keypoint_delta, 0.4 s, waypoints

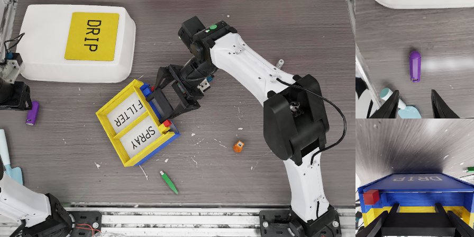R -43 742 305, -64 66 -39, 52 -1 -86, 80. L -436 766 307, 0 100 0, 100 0 -6, 48. Camera 851, -2 94 33, 100 2 0

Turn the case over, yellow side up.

R490541497558551523557553539 L500500500496500500505500500
